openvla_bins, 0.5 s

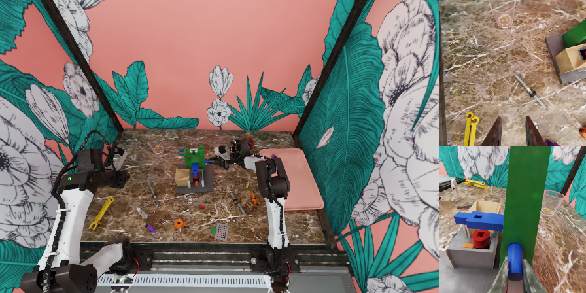R -47 75 979, -99 12 8, -6 -85 52, 16. L -393 122 778, 9 7 99, 98 16 -10, 28. Camera 910, 2 -63 -78

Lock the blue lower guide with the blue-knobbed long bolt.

128 128 128 120 128 127 0 128 128 128 128 128 128 76
